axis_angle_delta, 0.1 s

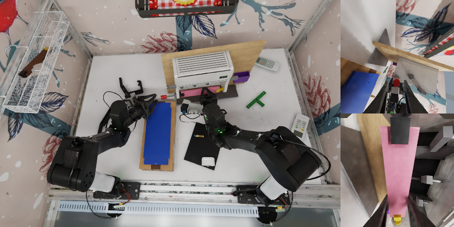R 409 -77 130, 97 13 -22, 21 3 98, 36. L 380 143 130, 71 -67 -21, 34 6 94, 31. Camera 0 5 853, 39 8 -92, 3 -100 -8

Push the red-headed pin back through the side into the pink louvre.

right position: -0.1 -0.2 0.1; rotation: -0.42 -0.89 -0.16 0.1; gripper: 2.8
left position: 0.0 0.0 0.0; rotation: -0.13 -0.97 0.19 0.1; gripper: 3.2
